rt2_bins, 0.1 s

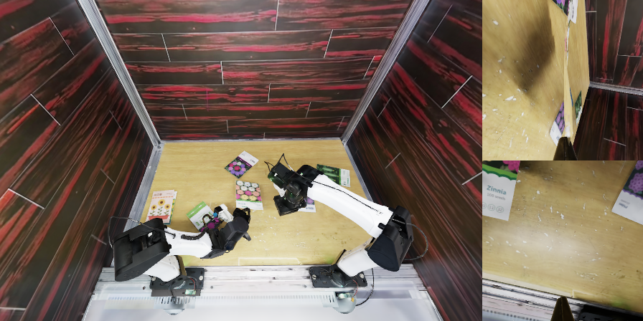R 201 -111 168, 4 5 -100, 27 -96 -4, 0. L 234 34 108, 83 -40 -40, 34 -20 92, 1. Camera -126 50 892, 63 1 -78, -1 -100 -2

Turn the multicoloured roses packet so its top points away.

0 128 128 128 128 128 128 255 129 129 120 128 129 129 255
